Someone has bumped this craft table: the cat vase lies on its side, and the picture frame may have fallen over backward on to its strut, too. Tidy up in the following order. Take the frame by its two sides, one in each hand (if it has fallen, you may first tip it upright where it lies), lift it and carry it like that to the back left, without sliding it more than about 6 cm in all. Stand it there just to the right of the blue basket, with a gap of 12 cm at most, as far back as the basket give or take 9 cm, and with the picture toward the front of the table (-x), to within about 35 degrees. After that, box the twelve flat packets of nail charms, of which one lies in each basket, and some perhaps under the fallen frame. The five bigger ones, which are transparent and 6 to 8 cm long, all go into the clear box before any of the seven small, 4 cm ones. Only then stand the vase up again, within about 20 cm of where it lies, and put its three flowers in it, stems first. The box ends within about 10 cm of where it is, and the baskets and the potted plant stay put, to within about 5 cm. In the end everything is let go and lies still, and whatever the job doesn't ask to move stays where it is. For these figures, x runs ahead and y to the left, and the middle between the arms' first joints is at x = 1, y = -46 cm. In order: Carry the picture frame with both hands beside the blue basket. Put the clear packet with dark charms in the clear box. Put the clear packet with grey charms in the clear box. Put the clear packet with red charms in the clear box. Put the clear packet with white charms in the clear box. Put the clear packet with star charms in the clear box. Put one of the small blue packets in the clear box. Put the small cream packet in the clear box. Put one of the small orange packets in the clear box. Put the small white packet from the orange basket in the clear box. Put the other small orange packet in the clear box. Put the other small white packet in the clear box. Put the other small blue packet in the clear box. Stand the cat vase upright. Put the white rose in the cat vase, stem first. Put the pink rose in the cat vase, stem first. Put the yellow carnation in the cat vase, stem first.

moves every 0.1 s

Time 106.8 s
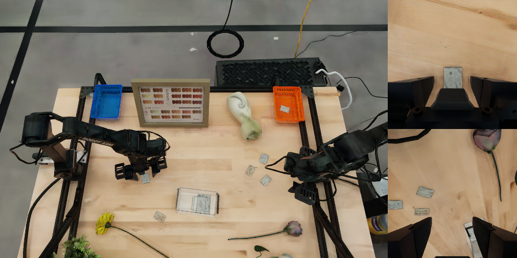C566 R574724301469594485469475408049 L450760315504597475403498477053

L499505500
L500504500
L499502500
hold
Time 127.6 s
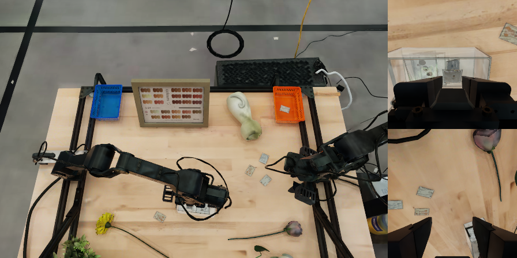C566 R574724301469594485469475408049 L493752292497600500401497513027

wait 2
L501484500500500500523
L500470500500500500523
L491466496504502498520
L482471492509504497500
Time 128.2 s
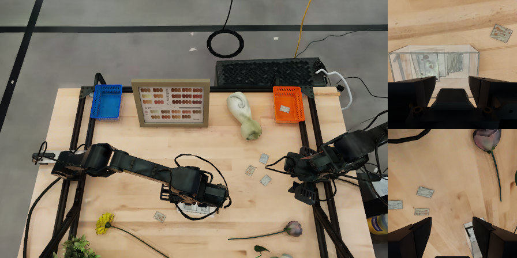C566 R574724301469594485469475408049 L492742291499600503401499515048

L486485494506503498500
L495495499
L498501502
hold
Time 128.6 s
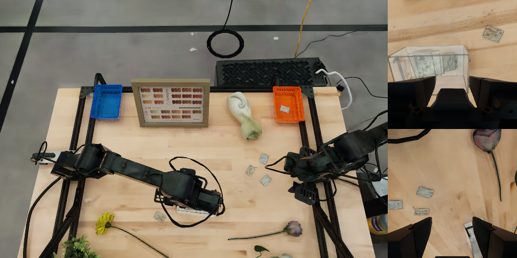C566 R574724301469594485469475408049 L489739290500600506401499516048

L494500497503502500511
L489500496505503499511
L487501495506503498506
L487500495506503498500
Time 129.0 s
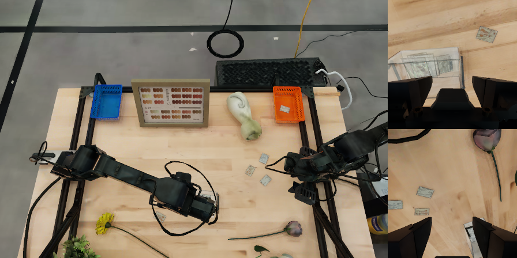C566 R574724301469594485469475408049 L485739288502599513402500520058

L489500496505502499500
L489500496505502499500
L488500495505503498500
L487500495506503498500
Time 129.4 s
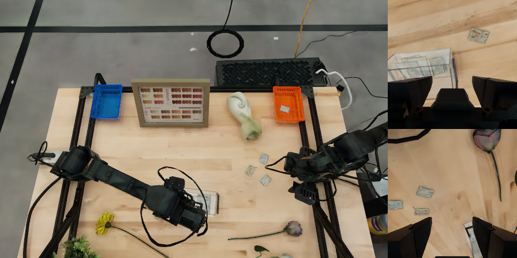C566 R574724301469594485469475408049 L480739287505598520403500524058

L487500494506503498500
L489500496505502498500
L489502496505503498500
L488503495506503498500
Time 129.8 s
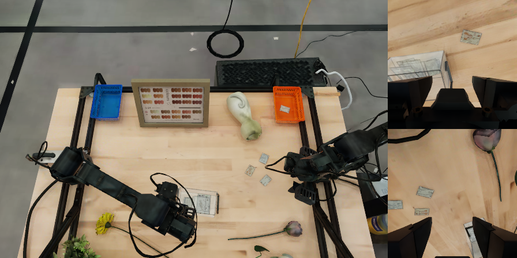C566 R574724301469594485469475408049 L476739285509596526404501528058

L487504495507503498500
L487503495507504498500
L490502496506503499500
L491505497506503498500
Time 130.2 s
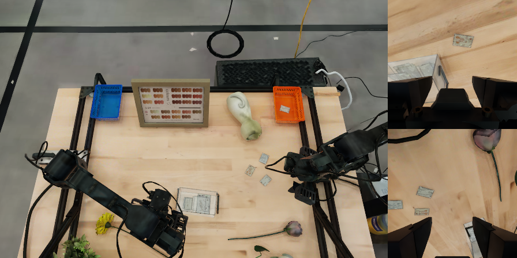C566 R574724301469594485469475408049 L471740283513593534406501533058

L491507496507504497500
L489511497509504498500
L490509496508504498500
L493511498507504498500
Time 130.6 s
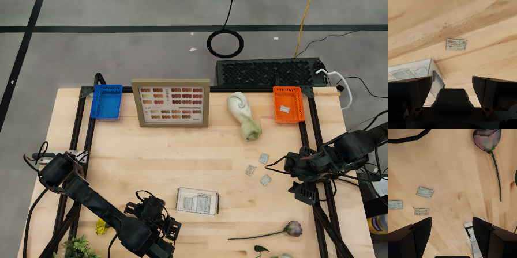C566 R574724301469594485469475408049 L467744281519588543408500539058

L495513498507504497500
L496515499508504497500
L496514498508504498500
L497510499505503499500
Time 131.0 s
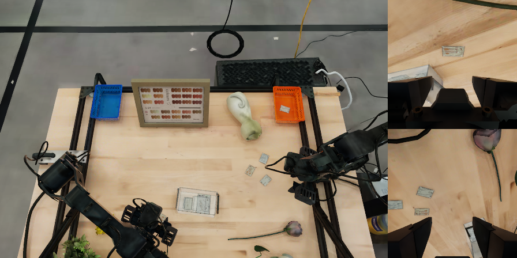C566 R574724301469594485469475408049 L466749281524583550410499544058

L498509500504501499500
L499510501504501499500
L500511500504502499500
L500510501503502499500
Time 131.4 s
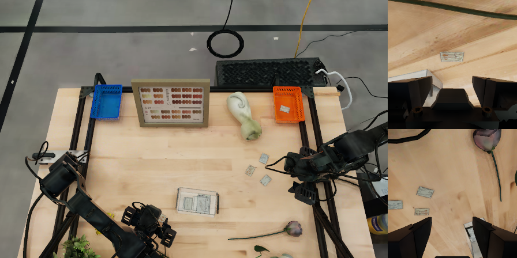C566 R574724301469594485469475408049 L465752281526580553411499546058

L500510500503502499500
L500509500503502499500
L500508501503501499500
L499505500
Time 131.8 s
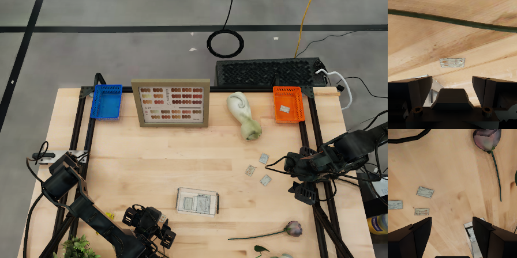C566 R574724301469594485469475408049 L466756280529578556412499548058

L499504501
L500505500
L500506501
L500506500
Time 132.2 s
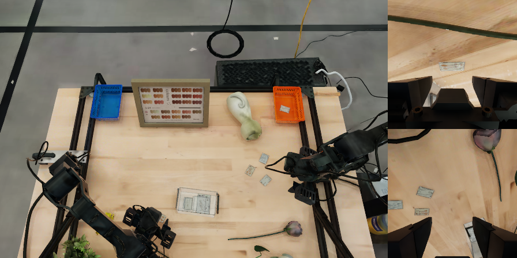C566 R574724301469594485469475408049 L466757281529578556412498548058

L500505500501501500500
L499506501
L499506501
L500506500
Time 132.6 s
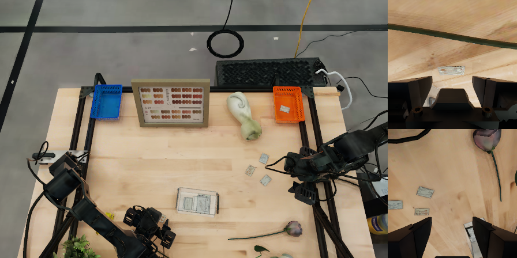C566 R574724301469594485469475408049 L465759281530577556412498548058

L500505500
L499505500
L499506500
L500505500
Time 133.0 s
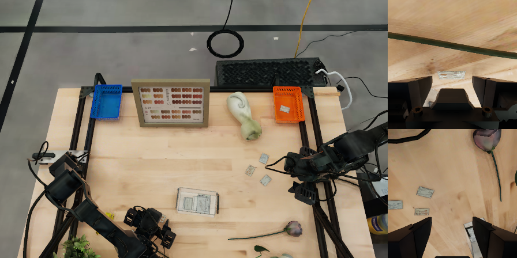C566 R574724301469594485469475408049 L465761281530577556412498548058

L500503500
hold
hold
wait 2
L500501501501500500460
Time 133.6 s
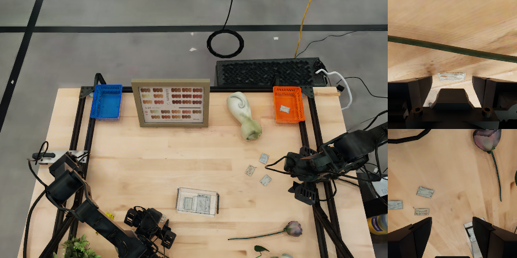C566 R574724301469594485469475408049 L466762281530577556412498548052

L500501500500500500460
L499501501500500500460
L500501500500500500461
L500501500500500500461
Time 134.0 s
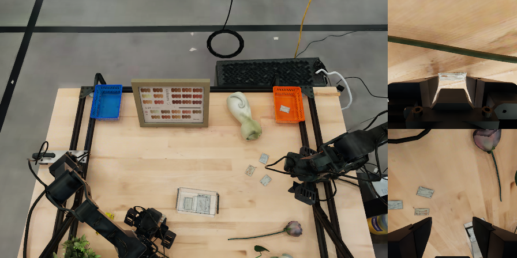C566 R574724301469594485469475408049 L466762281530577557413498549039

L499501500500500500461
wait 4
L500487500498498500490
L500472500496496501490
L501461499492491500490
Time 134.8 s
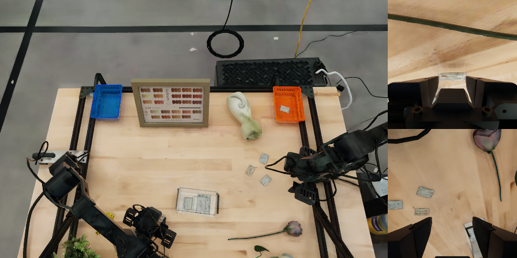C566 R574724301469594485469475408049 L466755281527579555411500545039

L501458500489487500490
L506462502487485500490
L510467504486486500490
L517475507487486500490
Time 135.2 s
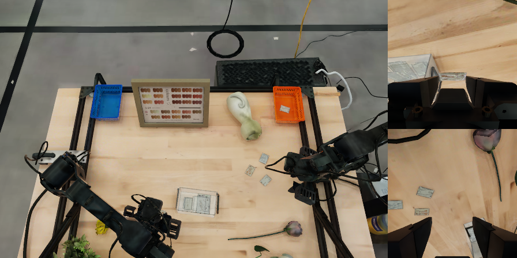C566 R574724301469594485469475408049 L469741282517588544404505526039

L522480509487486500490
L520488508490489500490
L516495507493493500490
L514498505495495500490
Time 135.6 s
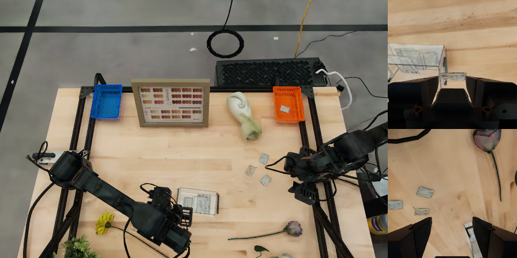C566 R574724301469594485469475408049 L476738285511593535401507512039

L514498505495495500490
L511497504496495500490
L511499504497496500490
L513499505496495500490
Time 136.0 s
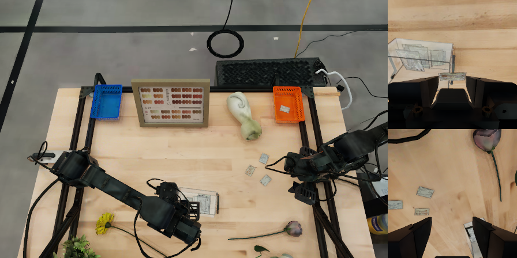C566 R574724301469594485469475408049 L481737286508595530400507505039

L514500506495495500490
L514499506495495500490
L512499505497496499490
L511500504497496500490
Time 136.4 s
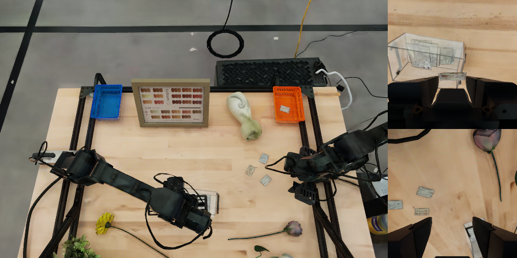C566 R574724301469594485469475408049 L486737288507597525400508498039

L512501505496496500490
L513501506496495500490
L513501507496495500490
L511501504497496500490
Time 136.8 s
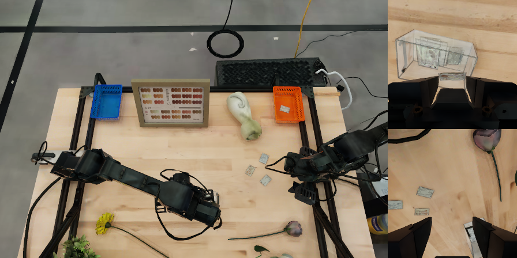C566 R574724301469594485469475408049 L491738291505598520401507491039

L508504502498498500490
L506508502498498500490
L504510502
L504509502499498500490
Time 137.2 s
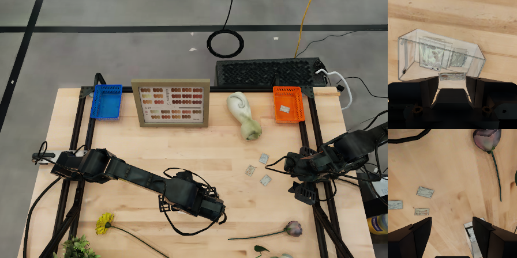C566 R574724301469594485469475408049 L493741292504598518401506489039

L503507502
L504507501499499500490
L503506501
L502506501
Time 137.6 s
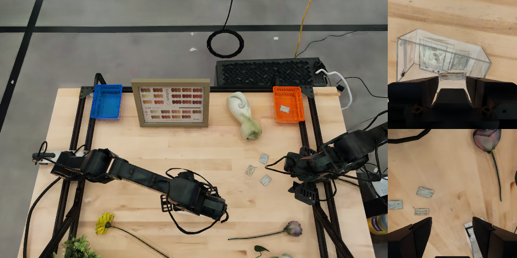C566 R574724301469594485469475408049 L494744292503599517401505487039

L500505500
L500504500
L501505501
L500505500
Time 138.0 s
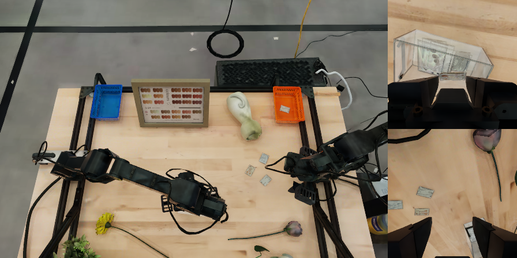C566 R574724301469594485469475408049 L494746292503599517401506487039

L500504500
L500504500
L500505500
L500505500
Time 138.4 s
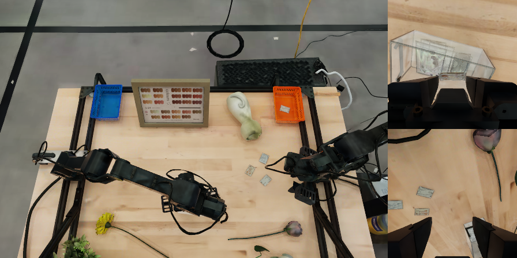C566 R574724301469594485469475408049 L494748292503599517401505487039

L500505500
L500504500
L500504500
L501502501
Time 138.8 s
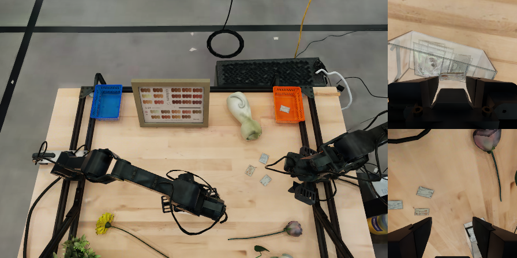C566 R574724301469594485469475408049 L494750292503599517401505487039

hold
hold
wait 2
R500501504501500500506 L500493500500499499514
R501502507501500499506 L499489500500500499507
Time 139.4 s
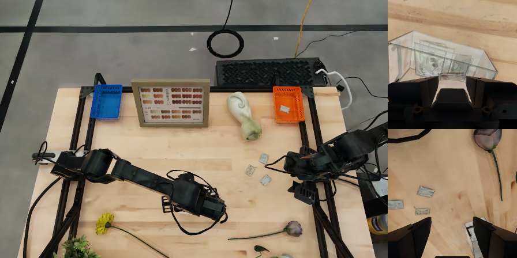C566 R574724302469594486469476408052 L494749292504599516401506487043

R502503509501500499505 L499485500500500500505
R503503509 L500484500
R502502509500500499500 L500484500
R502502507 L500488500
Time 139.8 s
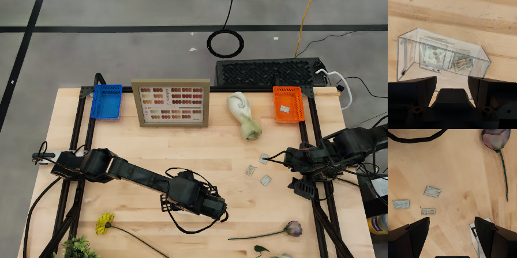C566 R575724306470594486468476408055 L494743292504599517401506487045

R502502508500500499500 L497490501499501497500
R502503509501500498500 L494489503499501496500
R502503511 L492488504499501496500
R503503511 L492488504500501496500
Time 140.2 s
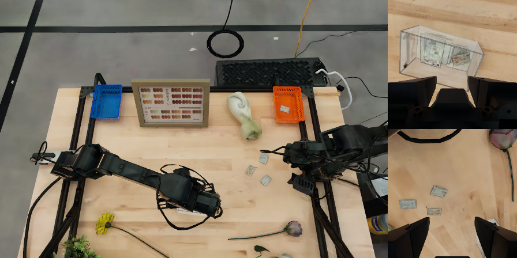C566 R575725309471595487467477408055 L492739293508599515401510488045

R503503511500500498500 L493488505500501496500
R502503511 L493488504499502496500
R501502508 L494492503499501497500
R502502509501500499500 L494494503499501496500
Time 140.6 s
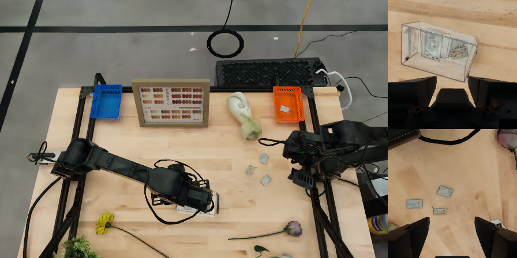C566 R576726313472595486467478408055 L489734295513598515402515489045

R502502512 L491493504500501496500
R503504514501500498500 L490491505500502495500
R503503514 L490491506500502495500
R503503514501500498500 L490492506499502495500
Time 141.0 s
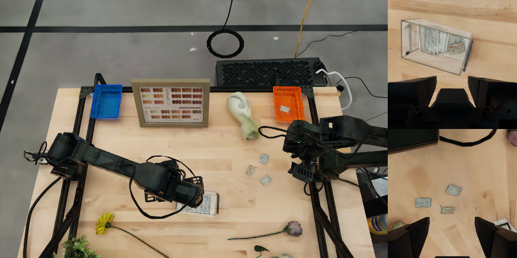C566 R577727318473596488467479408055 L485731297520597514403521491045

R503504514 L490492506499501495500
R503504514501500498500 L490491506499501495500
R503503514 L490491505499502494500
R503503514501500498500 L490492505499502494500
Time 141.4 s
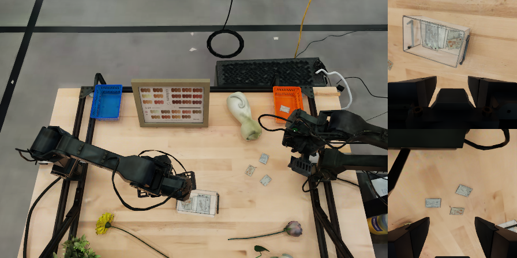C566 R579728324476596489466480408055 L481728299528595512404528493045

R503503513 L490492505500502495500
R503503514500500498500 L490492505500501495500
R502503515500499498500 L490491506500501495500
R502503515501499498500 L489491506499502495500
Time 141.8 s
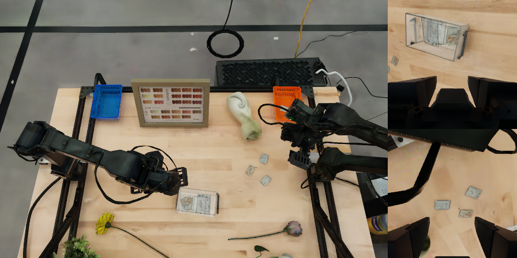C566 R580730329479597488466481408055 L478725301534594511406534494045

R503503514 L490491506499502494500
R503503514501500499500 L490492505499502495500
R503503514501500498500 L491492505499501495500
R503503514 L490491505499502495500
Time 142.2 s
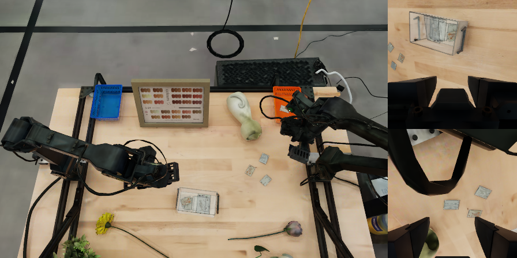C566 R581731335481598488466482408055 L473721304541591508409542496045

R502503515501501498500 L490491506499502494500
R502503515 L489492506500502495500
R502503514501500498500 L490492505500501495500
R503503514 L490492505499501495500
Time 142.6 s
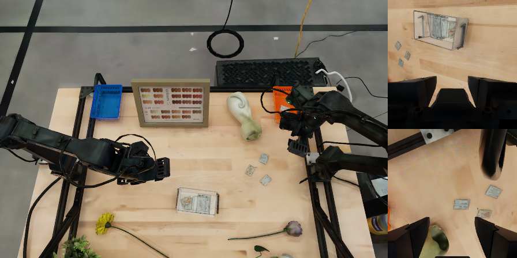C566 R582732340483598489465483408055 L470718306547588507412547498045

R503503514501500498500 L490491505499502494500
R503503515 L490491506499502495500
R503503516501500498500 L489492506499502495500
R503503514 L490492505499501495500
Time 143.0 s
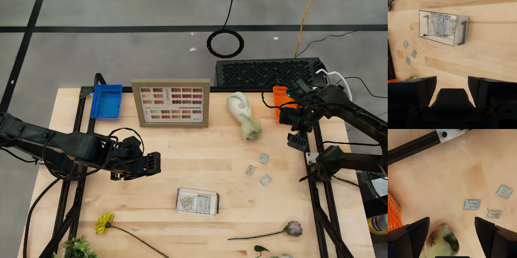C566 R583734345485598490464485408055 L465714308553584504416554499045

R502503514501500498500 L490492505500501495500
R502503515 L490492505500502495500
R503503515501500498500 L490491505499502495500
R503503515 L489491505499502494500
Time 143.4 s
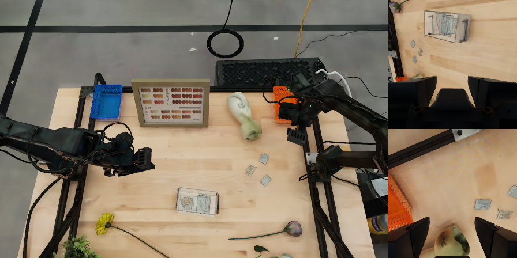C566 R584735352487599490464486408055 L461710310560580502420560501045

R502503514501500498500 L490492505499501495500
R502503514 L490493506500502495500
R503503514501500498500 L490492506499502495500
R503503515 L489491505499502495500
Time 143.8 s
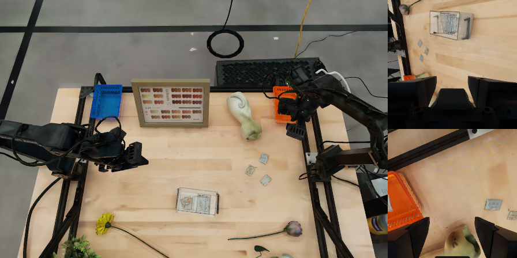C566 R585736357489599491464488408055 L457707313566575500425566502045

R503503515501500498500 L489491504499502495500
R503503515 L489492506500501495500
R503503514501500498500 L490492505500501495500
R503503515 L491492505499501495500
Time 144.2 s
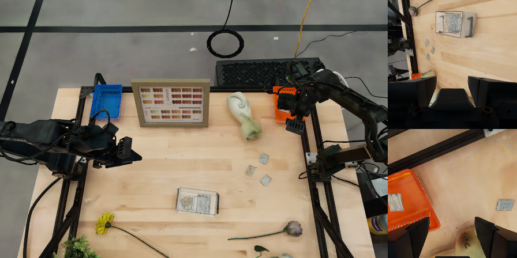C566 R586738363492599492463490408055 L453703315571570498430571502045

R503503515501500498500 L491493505499502495500
R503503515 L491492505499502495500
R502503515501499498500 L491493504500502496500
R503503514 L494495503
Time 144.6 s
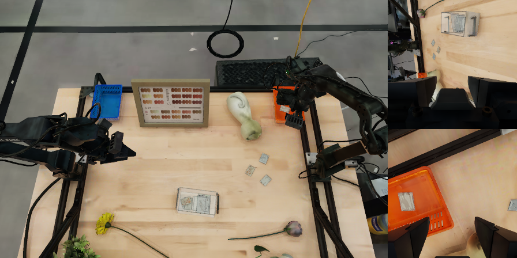C566 R587739368494600493464491407055 L450700317575566496434575503045

R503503514501500498500 L498499501
R503503515
R502503515501500498500
R503503515
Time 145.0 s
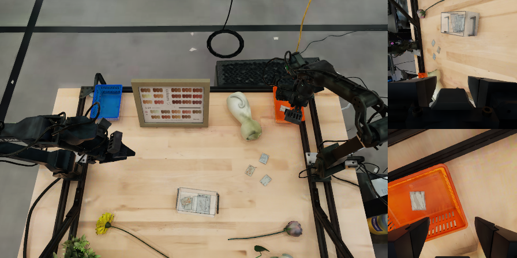C566 R588741374496600494464493407055 L449700317575566496434575503045

R503503515501500498500
R503504515
R503504515501500498500
R503503515
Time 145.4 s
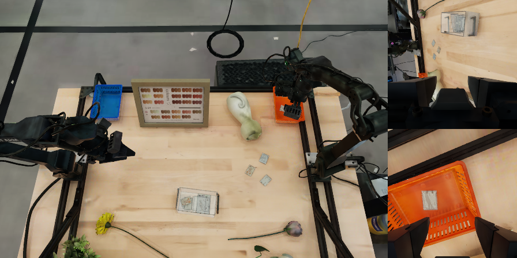C566 R589742380498600495463494407055 L449700317575566496434575503045

R503503514501500498500
R503506513
R503509511
R502510511501500499500
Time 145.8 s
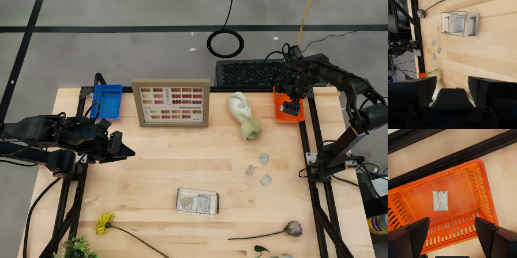C566 R591745384499600496463496407055 L449700317575566496434575503045

R502510512
R502508511501500498500
R501510506
R500511502
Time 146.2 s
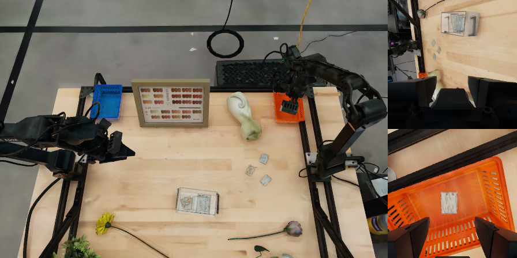C566 R591749387501600497464497407055 L449700317575566496434575503045

R501512501
R500511501
R500511501
R500510500
